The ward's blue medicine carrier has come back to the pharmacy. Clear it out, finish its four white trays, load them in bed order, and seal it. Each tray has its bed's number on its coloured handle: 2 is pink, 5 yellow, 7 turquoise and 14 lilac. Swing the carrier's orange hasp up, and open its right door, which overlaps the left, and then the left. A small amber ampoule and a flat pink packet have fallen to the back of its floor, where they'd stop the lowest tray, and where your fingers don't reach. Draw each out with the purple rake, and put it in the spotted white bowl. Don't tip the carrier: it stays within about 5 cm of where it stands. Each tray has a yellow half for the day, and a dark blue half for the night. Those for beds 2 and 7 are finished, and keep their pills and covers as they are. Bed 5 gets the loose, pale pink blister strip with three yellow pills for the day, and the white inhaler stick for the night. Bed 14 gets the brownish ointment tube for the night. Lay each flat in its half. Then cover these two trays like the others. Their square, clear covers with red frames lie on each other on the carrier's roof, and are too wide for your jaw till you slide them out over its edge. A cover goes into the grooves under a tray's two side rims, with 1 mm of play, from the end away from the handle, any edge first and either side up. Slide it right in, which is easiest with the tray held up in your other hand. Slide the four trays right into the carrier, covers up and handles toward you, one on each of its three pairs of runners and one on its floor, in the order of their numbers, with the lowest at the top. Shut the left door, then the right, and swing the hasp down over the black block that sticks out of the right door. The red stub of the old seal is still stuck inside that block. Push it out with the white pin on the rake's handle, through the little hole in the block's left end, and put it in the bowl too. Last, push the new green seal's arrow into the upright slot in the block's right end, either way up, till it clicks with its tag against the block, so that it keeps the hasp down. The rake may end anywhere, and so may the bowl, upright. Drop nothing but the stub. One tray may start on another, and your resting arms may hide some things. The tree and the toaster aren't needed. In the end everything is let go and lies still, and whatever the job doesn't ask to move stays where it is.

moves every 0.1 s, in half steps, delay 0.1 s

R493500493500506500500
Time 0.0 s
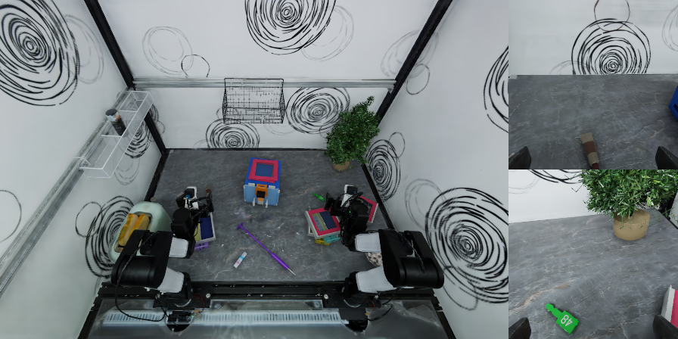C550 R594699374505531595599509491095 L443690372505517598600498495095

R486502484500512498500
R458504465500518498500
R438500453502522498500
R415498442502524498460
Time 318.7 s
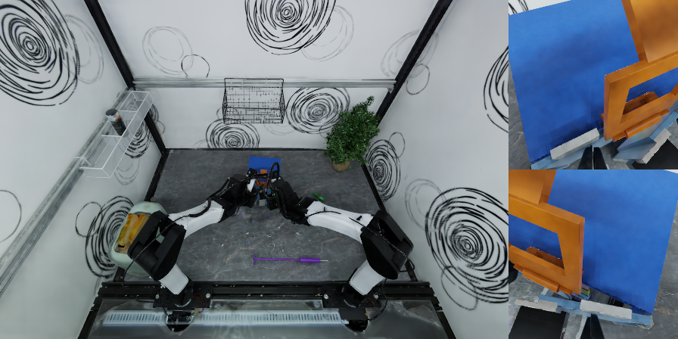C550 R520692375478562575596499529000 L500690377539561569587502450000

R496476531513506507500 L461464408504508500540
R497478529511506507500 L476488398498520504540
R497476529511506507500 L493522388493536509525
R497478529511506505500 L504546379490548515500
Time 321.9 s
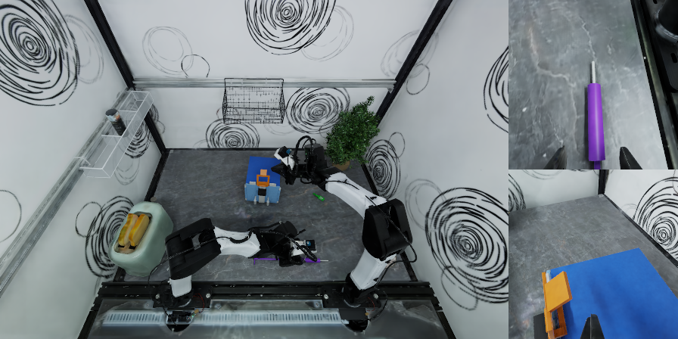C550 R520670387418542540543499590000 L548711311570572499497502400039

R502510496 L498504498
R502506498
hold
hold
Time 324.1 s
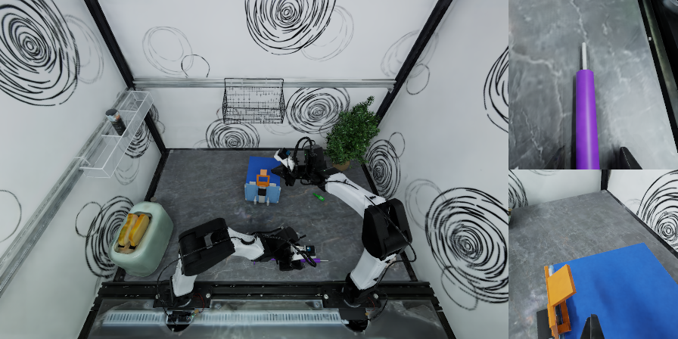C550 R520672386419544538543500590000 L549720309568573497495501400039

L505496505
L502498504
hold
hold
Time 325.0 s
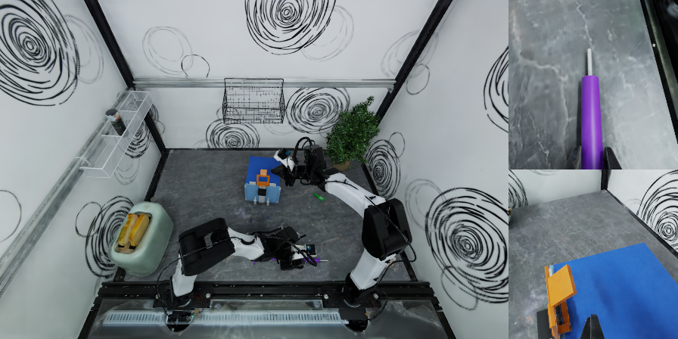C550 R519672386419544538542500591000 L550720310570572499497502400016

R443520527 L500502498500500500485
R454498518 L500502498500502500485
R466476502504504504500 L500502500500502500485
R478456480507504505500 L500500500
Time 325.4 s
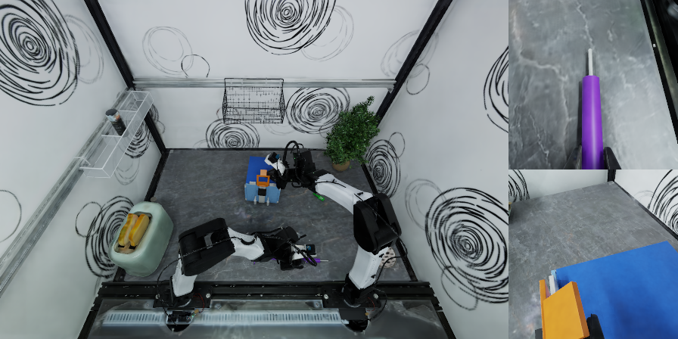C550 R512679386419547535541502591000 L550720310570572499497501400016

R481448460507502505500 L500500498
R483450440509502507500 L500500498
R482450430511500509500 L498502500
R480468432511498511500 L494488497498502504490
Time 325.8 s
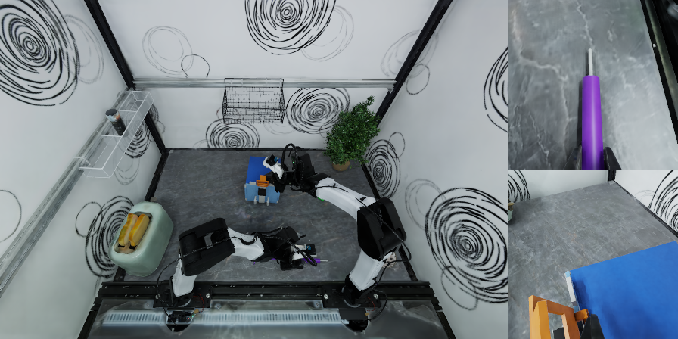C550 R510677380420547537543501590000 L550720310570572499497502400016

R483486440509500511500 L489474495499502506490
R486508453509502511500 L480450498499502506490
R490518463509502511500 L472426503500502504490
R493526475507502511500 L447416508504504500490
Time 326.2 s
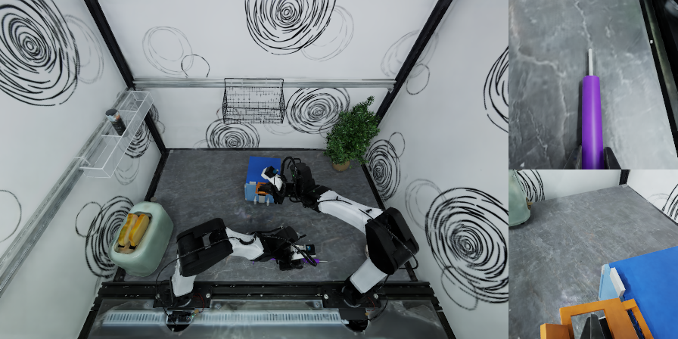C550 R507680369418545536541501591000 L548719309567574498496501400016

R498528480505502509500 L429412516505506493490
R495506489505502509500 L400426520505508495490
R492490497505500509500 L383440516506510497490
R493478505507500507500 L379444512504512498490
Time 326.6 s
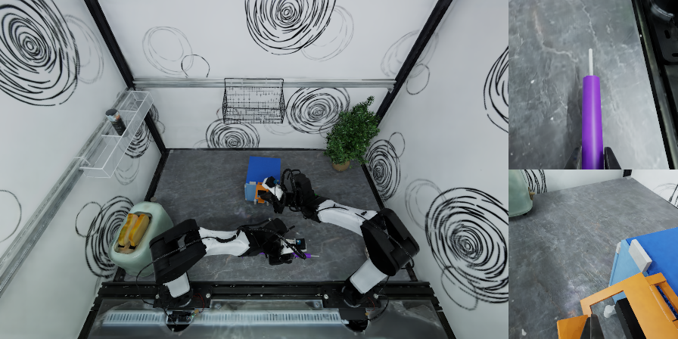C550 R508688364418544536541502591000 L536708313568573500496503400016

R495478505507500507500 L380444510504514498490
R493484507510500513500 L387444515505516495490
R489488511514500518500 L389450515505516495490
R491506509515500522500 L392458521505518495490
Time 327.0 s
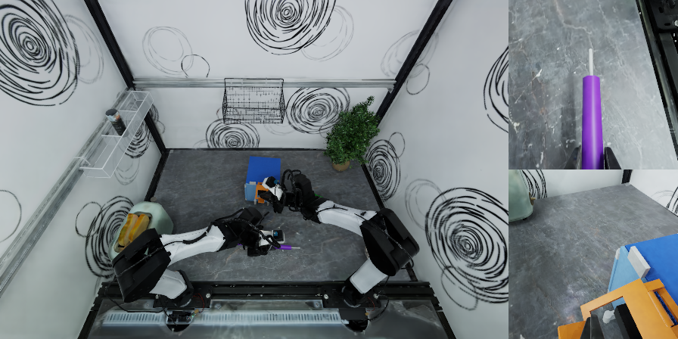C550 R507686365417540538541500591000 L517701319569572502495507400016

R491522509515500522500 L396464522504518496490
R495532507513498521500 L402466526503518494490
R495530507513498521500 L407462529505520493490
R499532510510498519500 L416450536507520489490
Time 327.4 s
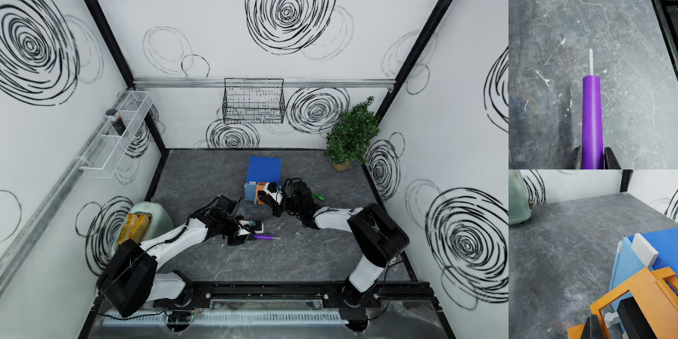C550 R507693365414532540542499591000 L499699327569573503494509401016

R504536514508500517500 L421444544511520489490
R507540521503500512500 L425452547507518489490
R509540527501500506500 L429460549505516489490
R511522539 L438462556505514489490
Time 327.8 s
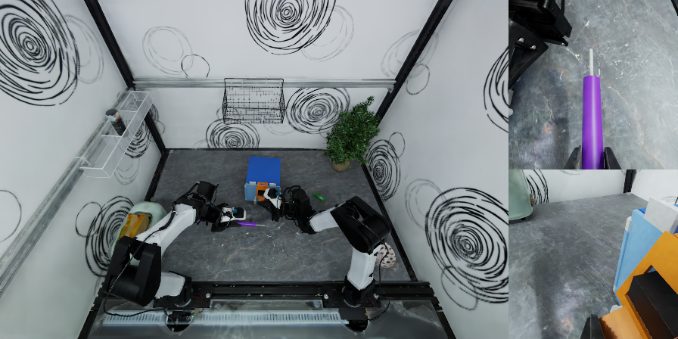C550 R506703365412528538540501592000 L485695340570572505493515401016

R510506547502502504500 L447462565505512489490
R506490554507502505500 L460464571505512489490
R506484554506504503500 L469466576505510487490
R507488539504504504500 L477470577503508488490
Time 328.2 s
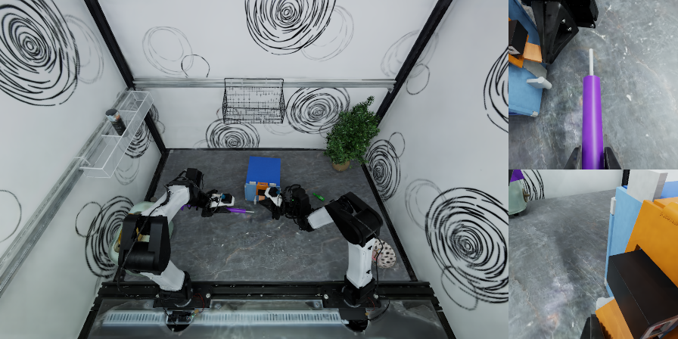C550 R507706369412527538540502592000 L475693355570571507490519402016

R505494528 L481470579503506488490
R506500517 L489472578503504490490
R506500517 L493472577503502490490
R512492501504502500500 L513478557499498490490
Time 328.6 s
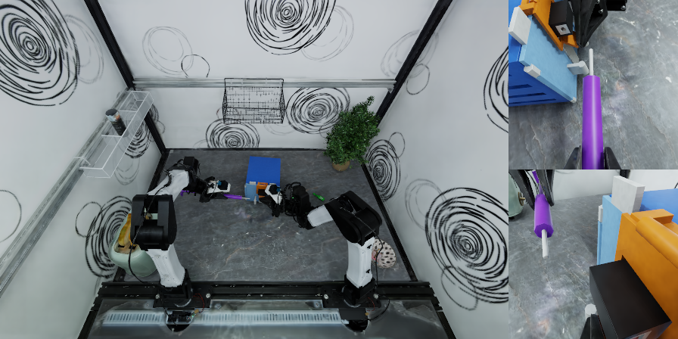C550 R507705372412526539541502591000 L471694371571570509488524404016

R520486484 L531484539497494488490
R527482457508502497526 L542490513495496489490
R533470436516500496526 L547490505495496489490
R530456444537500488518 L536488498493498491490
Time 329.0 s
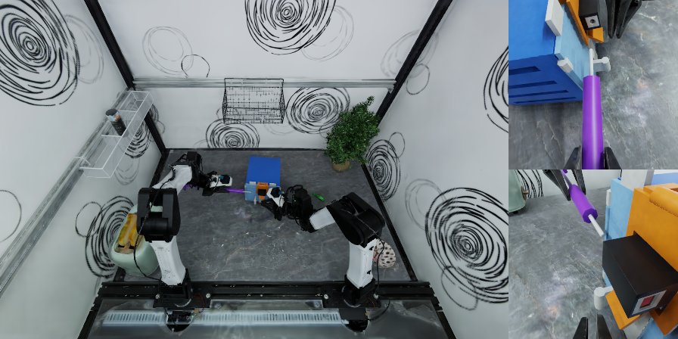C550 R510706367412529539541503591017 L473695378571569511490526404016

R527452459554500480500 L521490493491498491490
R524448463575498467500 L509488491491496491490
R525448459588498459500 L507486491491498491490
R527448459597496454500 L507486489491498493490
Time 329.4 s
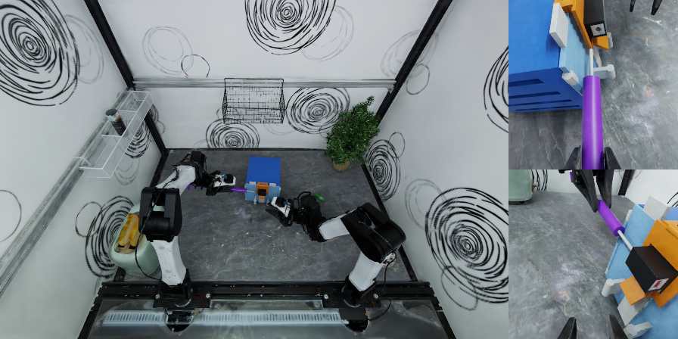C550 R515700358415527544539477589026 L476695379572569511490526404016

R530448462603496450500 L507484489491498493490
R533456486607498449500 L507486489493500493490
R535460508609498449500 L505486491495500495490
R534474536605498451500 L503488494
